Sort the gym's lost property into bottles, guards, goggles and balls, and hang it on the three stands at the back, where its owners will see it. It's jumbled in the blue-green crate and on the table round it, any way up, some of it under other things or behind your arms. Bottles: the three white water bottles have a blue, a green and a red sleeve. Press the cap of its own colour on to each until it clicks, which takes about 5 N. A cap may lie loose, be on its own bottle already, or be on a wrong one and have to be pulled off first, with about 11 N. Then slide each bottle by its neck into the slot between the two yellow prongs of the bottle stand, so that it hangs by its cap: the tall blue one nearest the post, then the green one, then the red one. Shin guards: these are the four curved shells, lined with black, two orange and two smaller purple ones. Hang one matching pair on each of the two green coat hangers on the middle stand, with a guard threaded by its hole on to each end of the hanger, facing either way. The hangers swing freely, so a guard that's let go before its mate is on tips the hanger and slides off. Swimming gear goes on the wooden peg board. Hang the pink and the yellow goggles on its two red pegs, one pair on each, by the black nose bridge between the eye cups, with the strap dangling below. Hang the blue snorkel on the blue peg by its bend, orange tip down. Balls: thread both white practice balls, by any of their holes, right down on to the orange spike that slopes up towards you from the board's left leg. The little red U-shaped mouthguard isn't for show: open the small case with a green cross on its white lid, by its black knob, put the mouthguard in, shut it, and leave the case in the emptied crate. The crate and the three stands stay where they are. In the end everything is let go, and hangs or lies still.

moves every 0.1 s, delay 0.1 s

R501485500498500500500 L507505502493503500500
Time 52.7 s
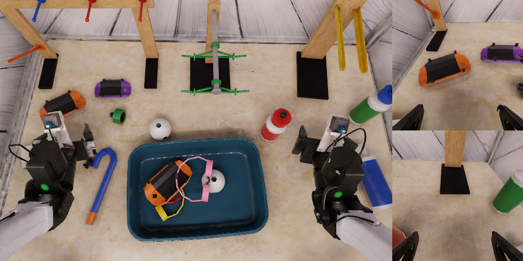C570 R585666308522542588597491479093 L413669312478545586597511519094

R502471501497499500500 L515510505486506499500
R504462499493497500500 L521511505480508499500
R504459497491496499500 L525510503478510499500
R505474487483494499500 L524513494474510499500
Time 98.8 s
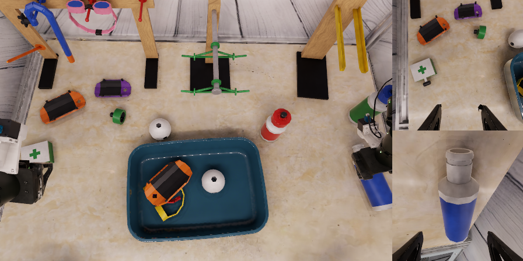C570 R618668279527594479596477519082 L418635278504584554599502490051

L501493495
L501493495
L501493495
L501494496
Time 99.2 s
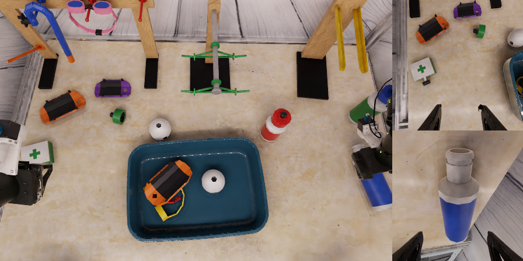C570 R618668279527594479596477519082 L418635277505584554599501489051

L501496497
L501499498
hold
hold
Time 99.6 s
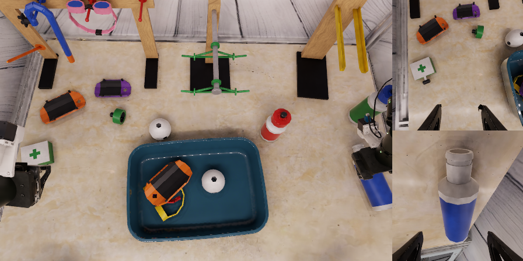C570 R618668279527594480595477519082 L418633276505584554599501489051

hold
hold
R503499493505500504500
R505499486510501508500
R506497479515500512500
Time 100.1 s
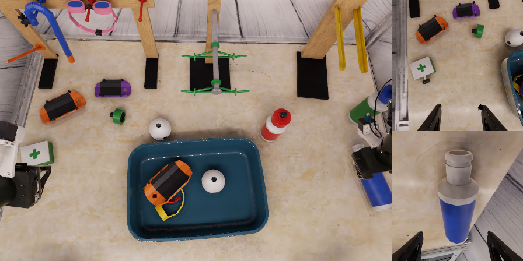C570 R618668279525595481596478518082 L418633276505584554599500489051

R504494478519499513500
R501493484522496512500
R499496487523493511500
R497497490524492508500
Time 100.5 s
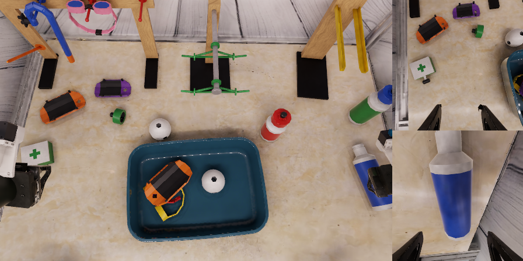C570 R621666270514599497598486510082 L418633276505584554599500489051

R497497491525491506500
R496495494526490504500
R497493496527489502500
R497494498527488499500
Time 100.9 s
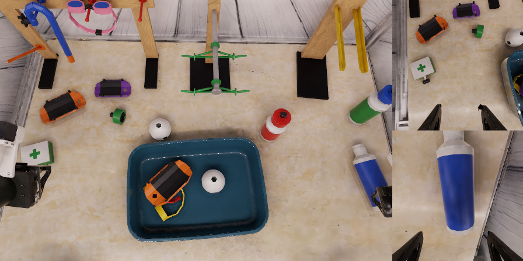C570 R621665263508598520599489511082 L418633276505584554599500489051

R497495499527488496500
R497500505522489495500
R498503511517490496500
R499505515513492496500
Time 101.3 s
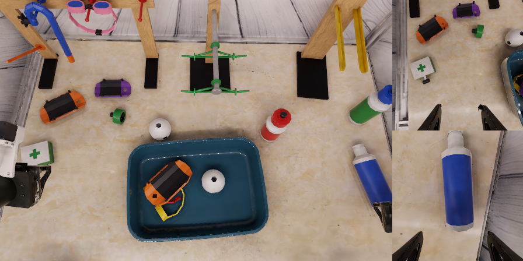C570 R621665260509591540598484514082 L418633276505584554599500489051

R500506513511494497500
R500508511509495497500
R500507510509496497500
R501506508508497497500
